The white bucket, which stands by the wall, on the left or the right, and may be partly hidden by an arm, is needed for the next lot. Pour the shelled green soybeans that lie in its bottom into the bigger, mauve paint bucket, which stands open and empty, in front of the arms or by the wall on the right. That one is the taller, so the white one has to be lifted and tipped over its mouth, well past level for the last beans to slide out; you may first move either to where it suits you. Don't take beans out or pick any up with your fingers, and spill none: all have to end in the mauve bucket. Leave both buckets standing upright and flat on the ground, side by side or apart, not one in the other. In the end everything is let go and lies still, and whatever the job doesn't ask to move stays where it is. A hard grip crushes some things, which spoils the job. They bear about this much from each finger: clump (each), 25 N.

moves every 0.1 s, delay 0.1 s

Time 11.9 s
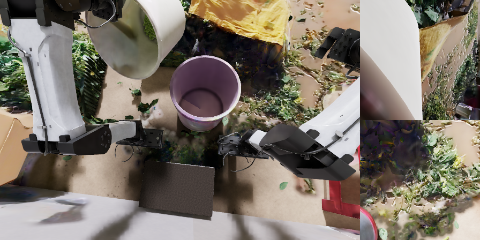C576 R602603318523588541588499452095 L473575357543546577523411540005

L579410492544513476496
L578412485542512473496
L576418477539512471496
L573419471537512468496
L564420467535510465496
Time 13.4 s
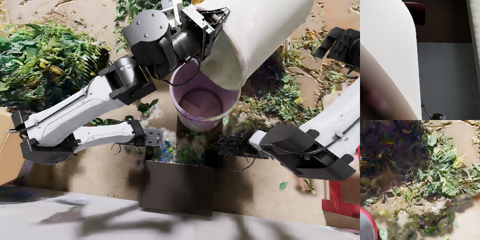C576 R602603318523588541588499452095 L522572327578492562493400496005

L421449440540500441496
L417455438541501441496
L414460436541501440496
L413465436540501441496
L414470436540501442496
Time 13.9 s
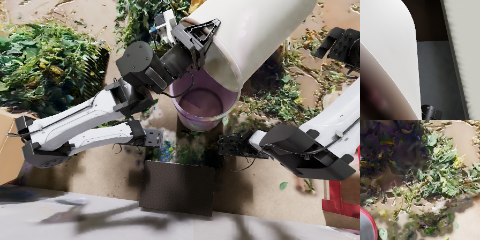C576 R602603318523588541588499452095 L517574323576476561481403486005

L417472438539501445496
L419474440537501447496
L422473443536501450496
L424472445535501452496
L426467447533501453496
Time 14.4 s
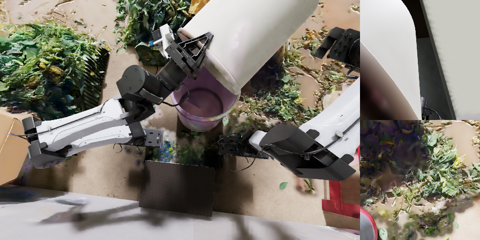C576 R602603318523588541588499452095 L514579318573462557470408476005

L428462450532501455496
L430455452531501456496
L432450455529501457496
L436446458527501460496
L441443462525501463496
